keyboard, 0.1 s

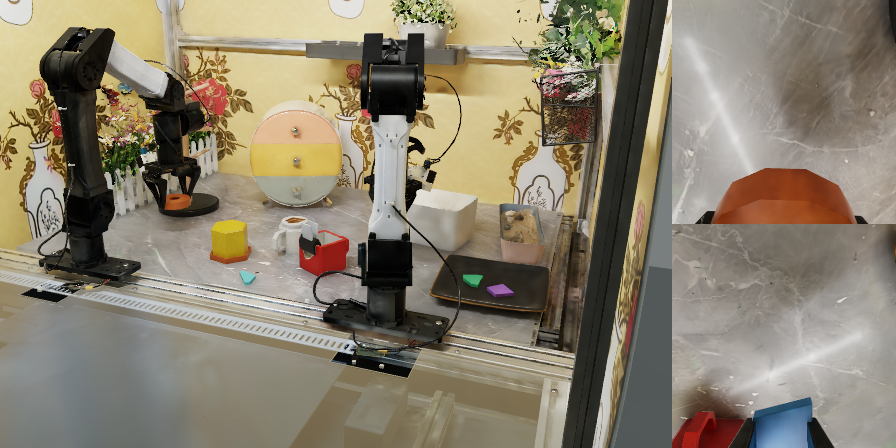R 113 431 1197, 2 100 6, 66 3 -75, 29. L -370 444 1385, 0 100 0, 63 0 78, 68. Camera 528, 0 34 94, 100 0 0

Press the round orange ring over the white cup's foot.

R> a7 r1 w3 x7 L> x11
